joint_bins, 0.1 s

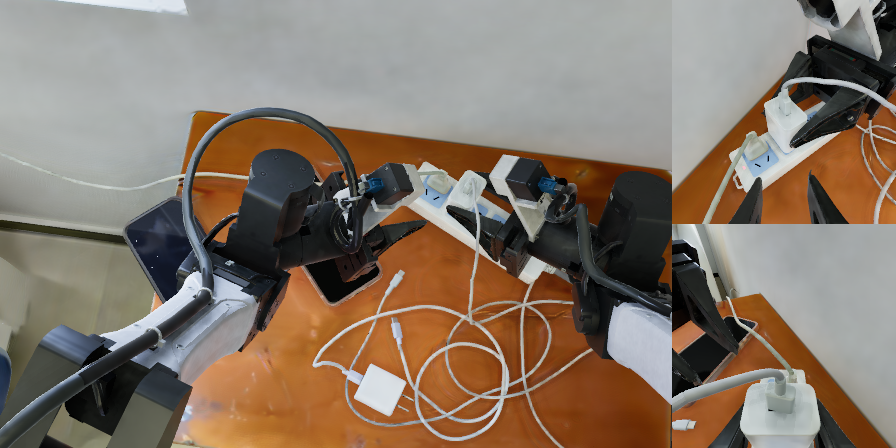R joints 1 119 54 31 -57 -28, 442 -74 75, 43 85 -29, 89 -45 -1, 41. L joints -17 111 51 29 41 21, 410 -10 90, 43 -81 -39, -88 -47 2, 30. Camera 165 35 846, 28 4 -96, 13 -99 0

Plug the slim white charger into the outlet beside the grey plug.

128 129 129 126 128 128 0 128 128 128 128 128 128 79
